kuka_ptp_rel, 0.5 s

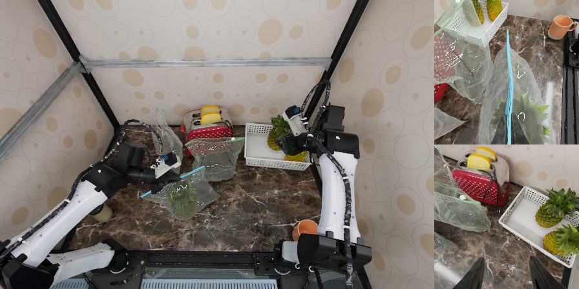R joints -12 79 96 -67 -27 -30, 335 -305 351, 64 34 -69, 46 -89 -1, 52. L joints -28 66 62 -42 32 32, 230 79 263, 25 -75 -61, -95 -30 -3, 5. Camera -121 -71 878, 64 1 -77, 1 -100 -1

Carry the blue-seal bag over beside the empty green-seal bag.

R: PTP_REL {A1 4.09, A2 -0.08, A3 1.53, A4 -5.31, A5 -6.00, A6 -7.64}
R: GRIP(47.0)
L: PTP_REL {A1 -7.11, A2 13.83, A3 9.96, A4 0.62, A5 3.57, A6 4.96}
L: GRIP(0.0)
